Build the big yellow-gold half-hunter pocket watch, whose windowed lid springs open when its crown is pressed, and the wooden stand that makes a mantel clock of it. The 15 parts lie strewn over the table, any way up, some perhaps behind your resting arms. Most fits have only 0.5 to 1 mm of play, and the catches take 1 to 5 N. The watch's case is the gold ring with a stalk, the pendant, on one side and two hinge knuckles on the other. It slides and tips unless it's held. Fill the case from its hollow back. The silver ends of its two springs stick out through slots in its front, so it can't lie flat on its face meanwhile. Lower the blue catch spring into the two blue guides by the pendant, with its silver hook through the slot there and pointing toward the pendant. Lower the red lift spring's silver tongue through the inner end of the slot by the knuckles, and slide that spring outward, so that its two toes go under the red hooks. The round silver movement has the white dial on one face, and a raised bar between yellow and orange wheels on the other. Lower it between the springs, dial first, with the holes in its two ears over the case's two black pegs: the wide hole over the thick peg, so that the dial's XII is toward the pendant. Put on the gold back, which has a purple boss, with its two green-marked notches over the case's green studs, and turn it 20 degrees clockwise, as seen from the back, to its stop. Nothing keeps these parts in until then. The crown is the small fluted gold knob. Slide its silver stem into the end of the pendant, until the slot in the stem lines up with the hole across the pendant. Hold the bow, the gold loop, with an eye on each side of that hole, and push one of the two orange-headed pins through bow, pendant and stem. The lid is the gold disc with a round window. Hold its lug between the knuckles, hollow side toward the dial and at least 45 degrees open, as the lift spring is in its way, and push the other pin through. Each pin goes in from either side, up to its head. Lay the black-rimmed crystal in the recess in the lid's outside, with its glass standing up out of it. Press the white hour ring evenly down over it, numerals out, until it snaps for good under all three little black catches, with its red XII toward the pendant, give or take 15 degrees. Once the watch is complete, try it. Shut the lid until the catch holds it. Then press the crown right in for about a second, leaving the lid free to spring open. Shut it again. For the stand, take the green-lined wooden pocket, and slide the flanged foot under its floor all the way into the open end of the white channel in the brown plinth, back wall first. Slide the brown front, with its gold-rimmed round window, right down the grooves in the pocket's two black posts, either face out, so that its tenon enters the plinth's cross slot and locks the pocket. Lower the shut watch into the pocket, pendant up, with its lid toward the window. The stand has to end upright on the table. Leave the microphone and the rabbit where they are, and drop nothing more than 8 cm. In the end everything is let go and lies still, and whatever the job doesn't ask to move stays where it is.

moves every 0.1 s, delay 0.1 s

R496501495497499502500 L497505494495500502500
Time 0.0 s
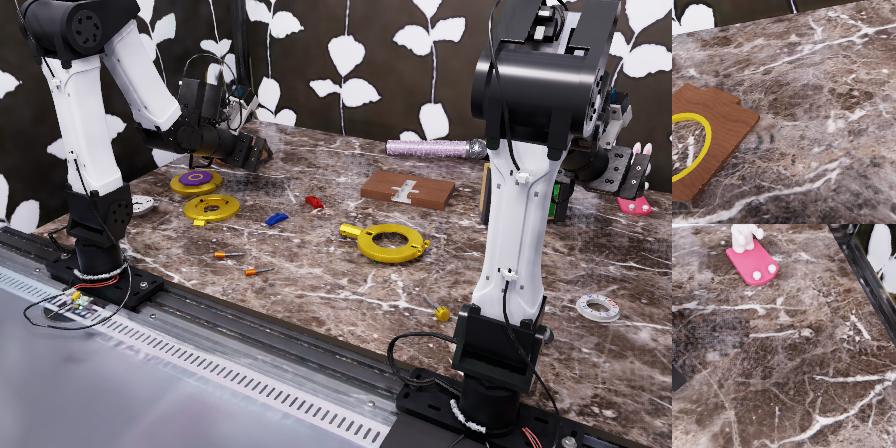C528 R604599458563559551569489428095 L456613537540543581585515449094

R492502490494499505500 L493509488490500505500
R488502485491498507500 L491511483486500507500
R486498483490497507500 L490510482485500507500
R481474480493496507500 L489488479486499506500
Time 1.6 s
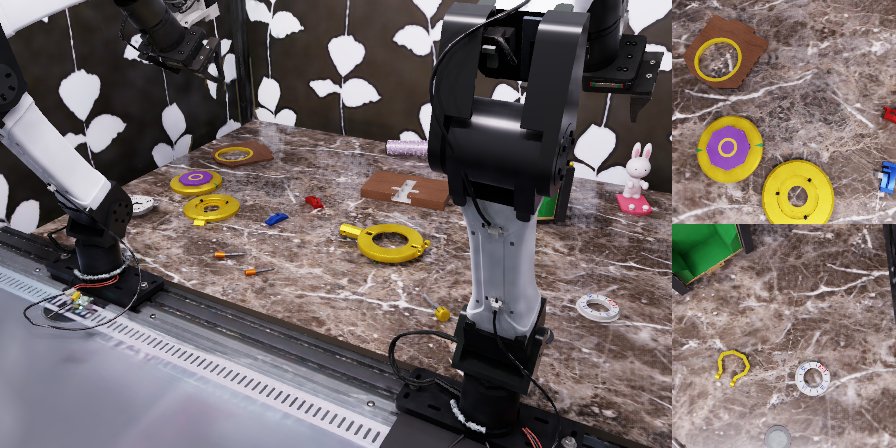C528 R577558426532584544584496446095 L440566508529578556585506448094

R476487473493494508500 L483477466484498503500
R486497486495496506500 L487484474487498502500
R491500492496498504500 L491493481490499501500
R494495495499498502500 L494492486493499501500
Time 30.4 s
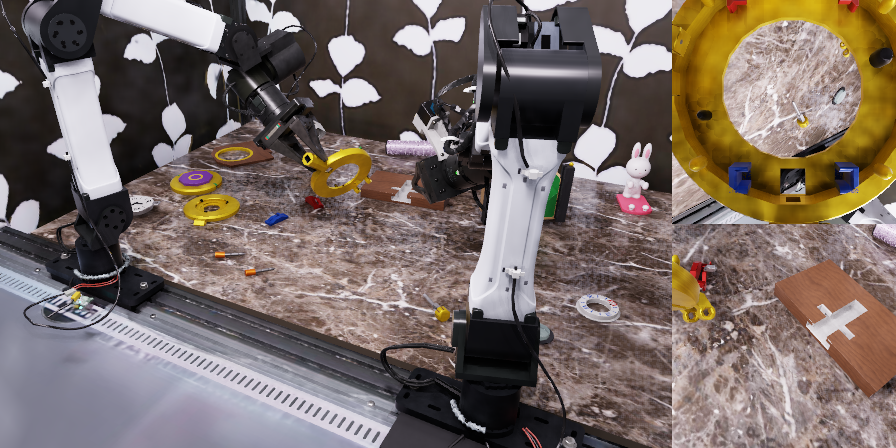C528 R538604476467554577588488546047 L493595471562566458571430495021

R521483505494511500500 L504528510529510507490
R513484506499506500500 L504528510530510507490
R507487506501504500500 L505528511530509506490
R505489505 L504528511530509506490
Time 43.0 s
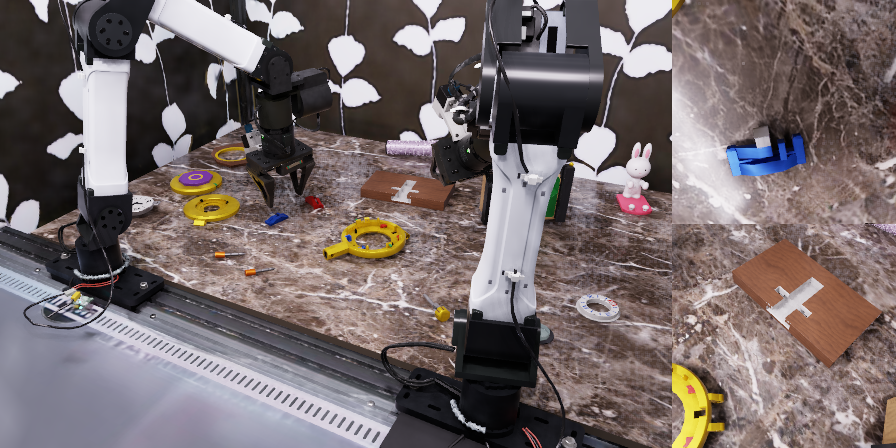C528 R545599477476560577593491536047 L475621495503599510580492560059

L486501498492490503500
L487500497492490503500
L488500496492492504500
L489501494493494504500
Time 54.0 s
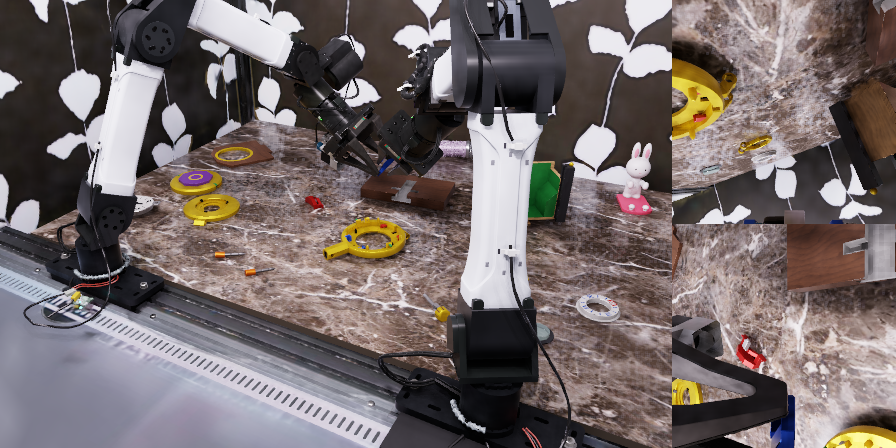C528 R521604491461570560569565469024 L521605493568567470562469572043

R504498504502502498500
R503499503
R502499502
hold
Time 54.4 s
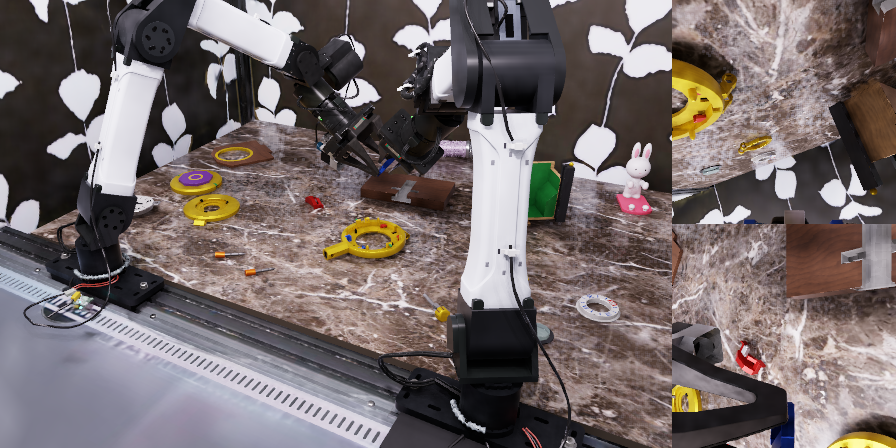C528 R521604492463569562570565469024 L521605493568567470562469572043

hold
hold
R500501499500499500477
R500501499500499500477
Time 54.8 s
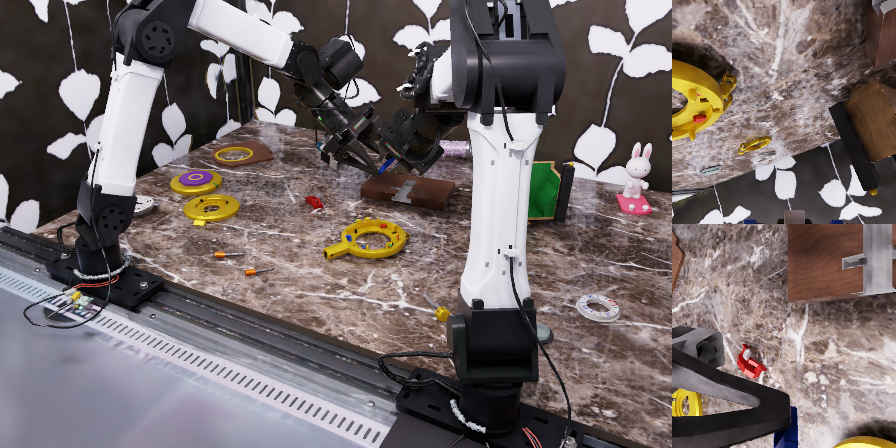C528 R521604492464569562570565469016 L521605493568567470562469572043

R500500499500499500492
R500500499500499500493
R500501499500499500493
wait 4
L499500500500500500514
L500500500500500500514
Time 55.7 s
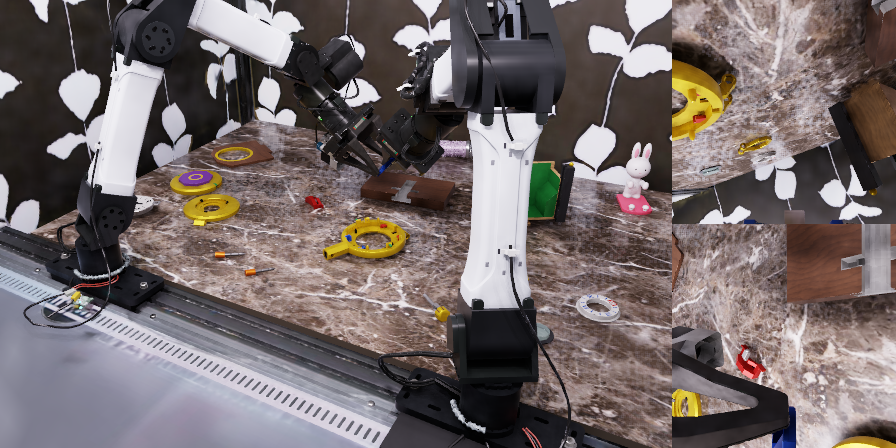C528 R522604492464569562570564469009 L521605493568567470562469572044

L500500500500500500511
hold
hold
hold
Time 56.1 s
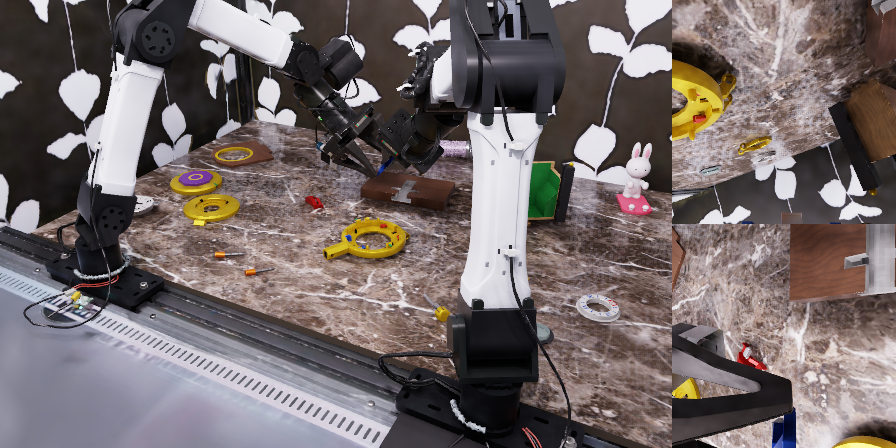C528 R521604492463569562571564470009 L521605493568567470562469572056

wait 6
L499498500
L497497501500499499500
L495493502501499498500
L493489503502498498500
L490483503502498497500
L487477505503497496500
L482478505511499497500
L478484502518501499500
L473494492523504503500
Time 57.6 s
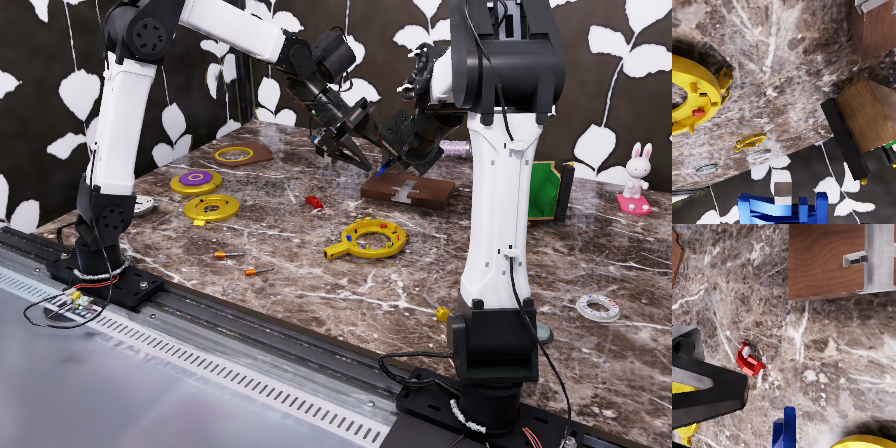C528 R521604492463569562570564470009 L518602494570567474560466572056

L472500484525506505500
L471503480526508506500
L472503478527509506500
L472504481527508506500
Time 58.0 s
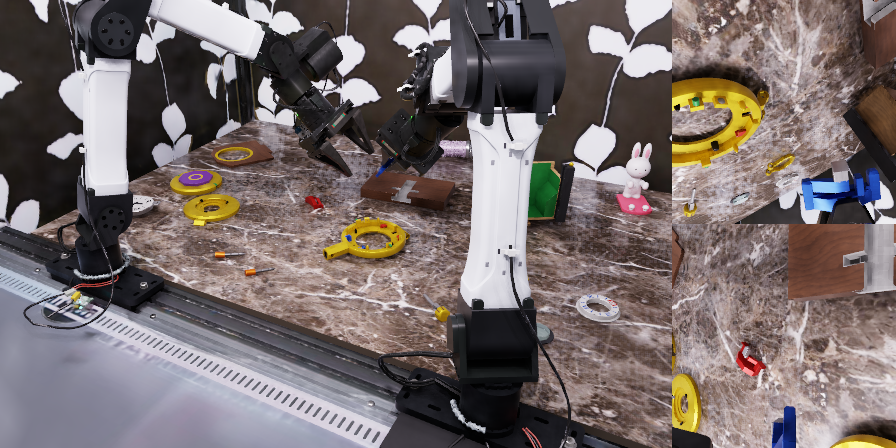C528 R521604492463569562570564470009 L509603489564575485566456560056

L472504484528508506500
L475504486528507506500
L477504487528507505500
L479503488528507505500
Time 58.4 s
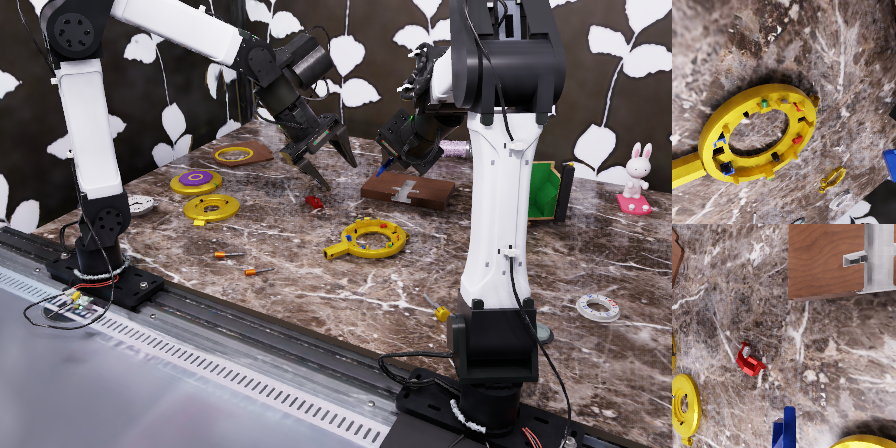C528 R521604492463569562570564470009 L501605480557582496575450543056

L480503490528506505500
L483502491528506505500
L485502491529506505500
R498506492497495495493 L486503492529506505500
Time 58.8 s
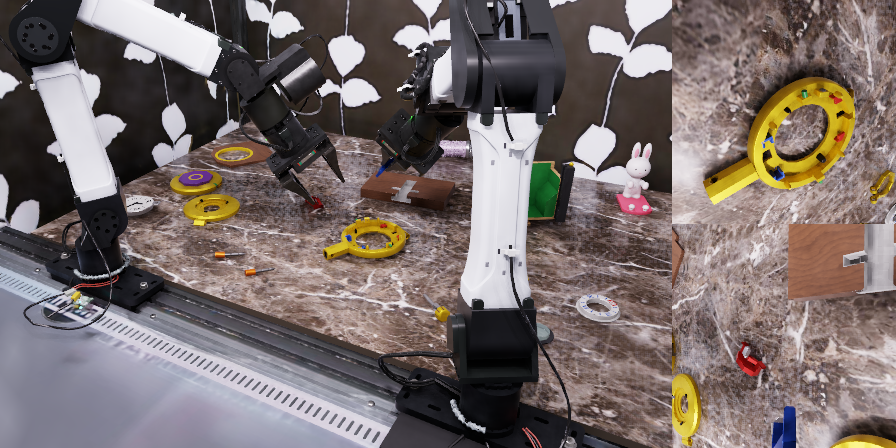C528 R521604492463569562570564470009 L495608473551585511582448523056

R497512485494490490493 L487502493529505505500
R495513480492485486493 L487502494528505505500
R492512480492481483493 L487500494528504505500
R490508482493479482493 L488500494528505504500
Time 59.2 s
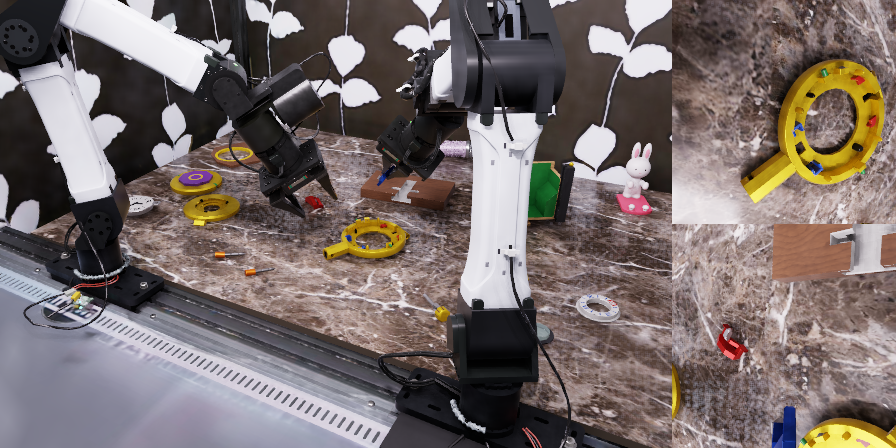C528 R521607488464575556577558472009 L492611466547584526587451502056

R489507483493478482493 L488500494528505504500
R491510481492478482493 L490500494528505504500
R492510480492478481493 L491500494528505504500
R492511480491478481493 L494502494529505505500
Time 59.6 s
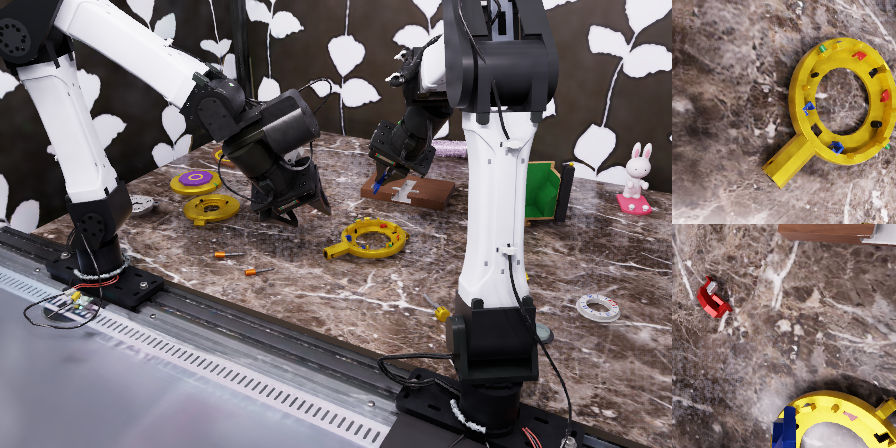C528 R518608484466583545588544486009 L490612460546579541589458482056

R492510480491478481493 L494505495529505506500
R493509480491478481493 L496505495529505507500
R494509478491478481493 L498503496529505506500
R494509478491478481493 L501501495529506506500
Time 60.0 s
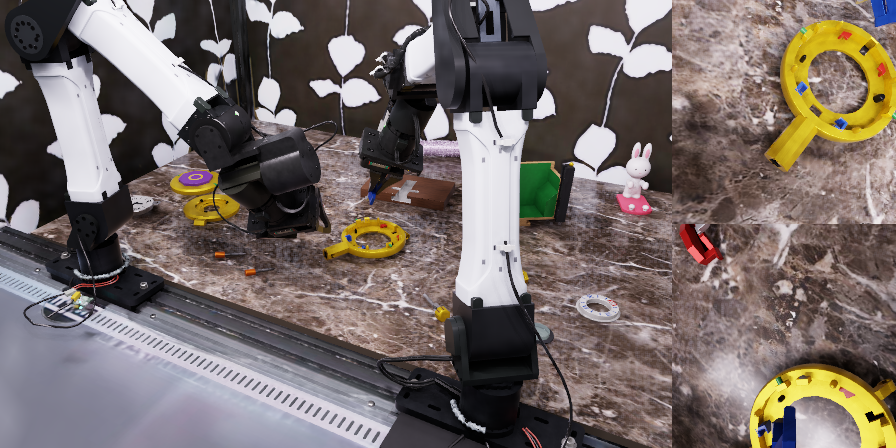C528 R515611480472590533596529502009 L489616454545571554589471465056

R494509479491478481493 L505498494529506505500
R494508479491478481493 L507495493528507504500
R495508479491479481493 L507494493528507504500
R496507478491479481493 L504497493523506504500
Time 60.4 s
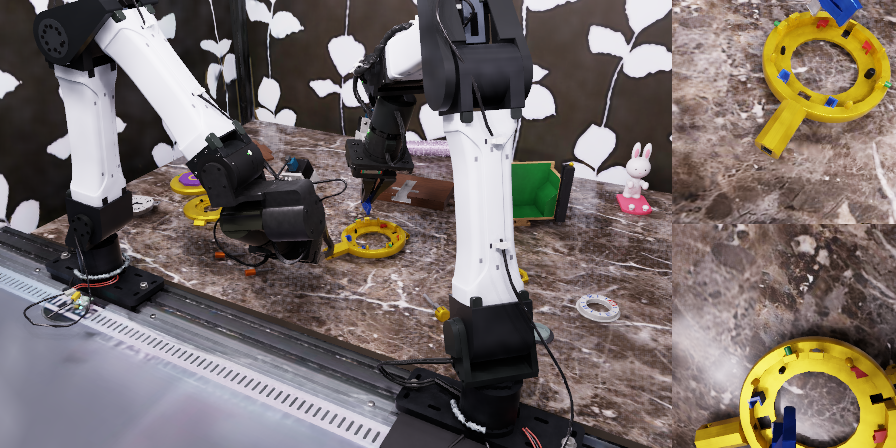C528 R512613476481596522597514520009 L491620448545560566587487452056

R496507479491479481493 L504499493517505504500
R496507480491479482493 L502497498512503502500
R496508482491480482493 L499494503509502501500
R497509485492485486493 L498492505507501500500
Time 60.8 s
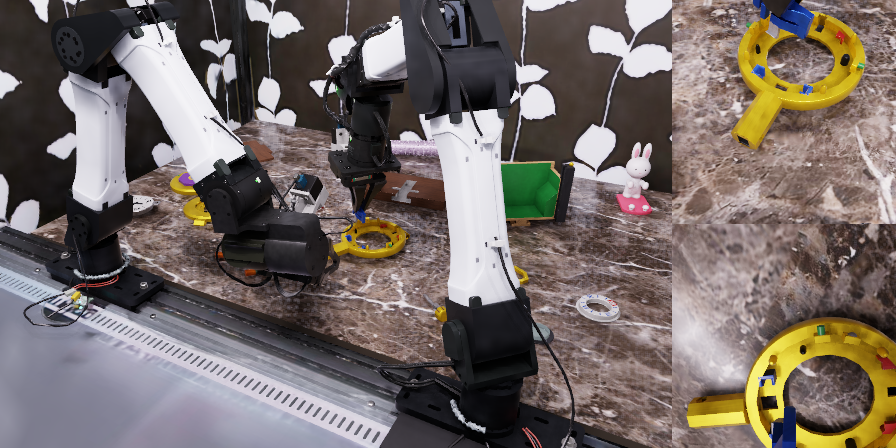C528 R508615472492599515592502538009 L493622445547554570584496446056

R499510489494490490493 L498492505506500500500
R501509492495493493493 L498493505506500500500
R501508494496495495493 L498493505506500500500
R500509494496496496493 L498494504505500500500
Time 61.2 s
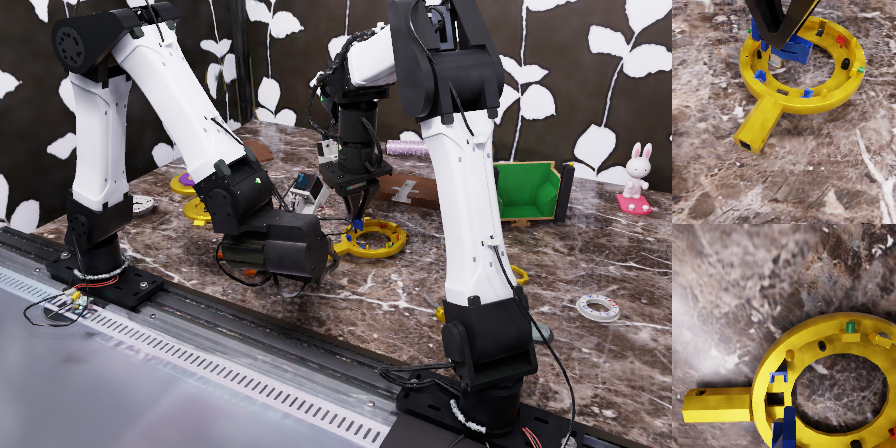C528 R507618470498599511588496546009 L493621445547553571584497446056

R498511494496496496493 L498496503504500500500
R497511494496496496493 L498498502
R498510493496496496493
R500507493496497497493
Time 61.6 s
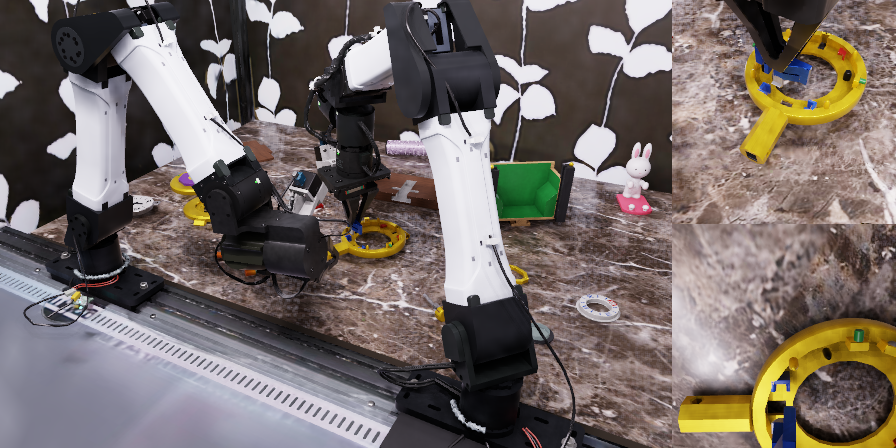C528 R506620470499599510588496548009 L492620446547549573584499446056

R501505493496497497493
R501504493496497497493
R501504493496497497493
R501504493496498497493
R501503493496498497493
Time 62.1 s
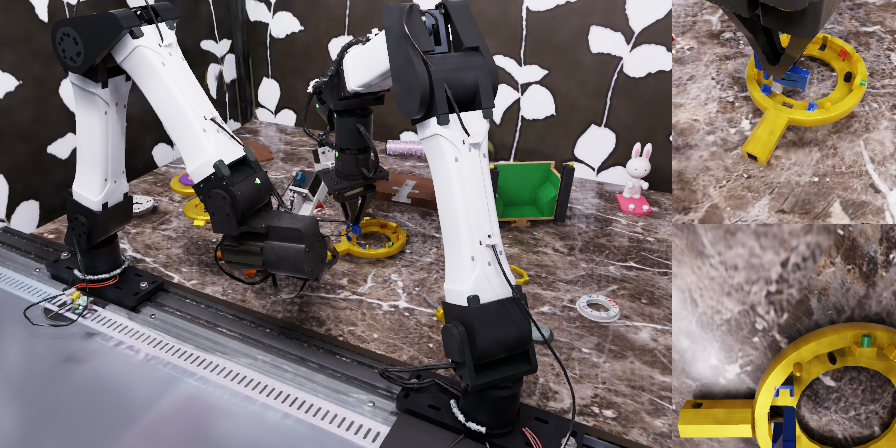C528 R506621470500600510587495549009 L492620446547549573584499446056

R501501494497498498493
R501499497
R500497500
R500497501
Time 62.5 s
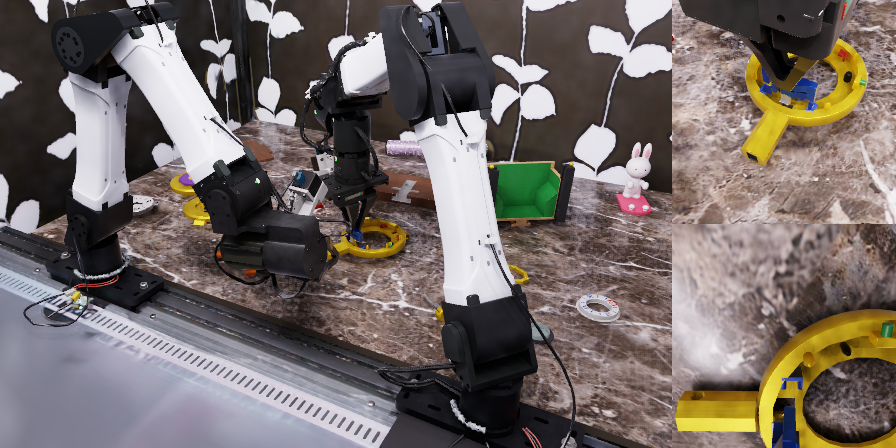C528 R506622468502600506586495551009 L492620446547549573584499446056

R500497502
R500499502
R500499501
hold
R500502501500501501493
R501505501499501501493
R501507501498501501493
R502510502497501501493
